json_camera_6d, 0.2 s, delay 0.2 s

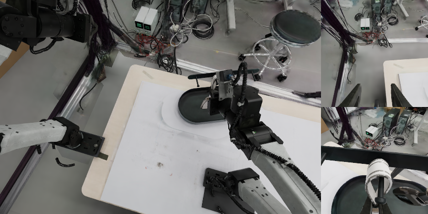R 189 -57 626, -20 -56 80, 97 -22 9, 10. L -213 -238 507, 21 -39 90, 94 32 -9, 44. Camera 704, 0 -36 -93
{"right": {"position": [0.189, -0.057, 0.626], "rotation": [-0.129, -0.795, -0.593, 0.971, -0.223, 0.088], "gripper": 0.010}, "left": {"position": [-0.213, -0.238, 0.507], "rotation": [0.250, -0.867, -0.431, 0.945, 0.316, -0.086], "gripper": 0.044}}

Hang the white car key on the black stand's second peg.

{"right": {"position": [0.189, -0.059, 0.635], "rotation": [-0.131, -0.800, -0.586, 0.971, -0.223, 0.088], "gripper": 0.000}, "left": {"position": [-0.213, -0.238, 0.508], "rotation": [0.250, -0.867, -0.431, 0.945, 0.316, -0.086], "gripper": 0.044}}
